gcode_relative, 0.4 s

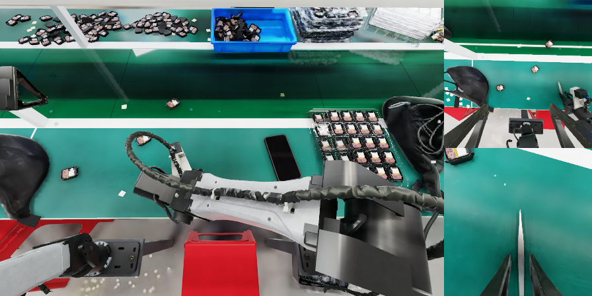R 208 98 26, 49 16 -86, 32 -95 1, 29. L 268 362 309, 43 3 -90, 4 -100 -1, 93. Camera 57 -2 562, 42 -1 -91, 0 -100 1

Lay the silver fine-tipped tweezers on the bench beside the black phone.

T1 G91 G1 X0.1 Y-0.1 Z-5.7 A0.0 B0.0 C0.0 S28.0
